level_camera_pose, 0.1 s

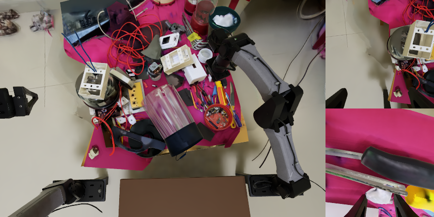R 238 713 372, -2 100 4, 42 5 -91, 41. L -384 416 153, -4 87 50, 100 2 5, 92. Camera 730, 1 96 29, 100 -1 0
R559678343498600504542505409041 L404604288496587550600502505092

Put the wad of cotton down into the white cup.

R559679344498600506542506409033
